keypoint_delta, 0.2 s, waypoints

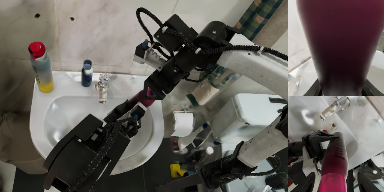R 168 542 326, -29 95 -6, 58 22 79, 70. L 135 662 317, 47 17 87, 83 26 -50, 54. Camera 701, 23 85 47, 97 -26 0

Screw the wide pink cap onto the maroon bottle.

R502497500499500496501499507 L500504499469497518535521479
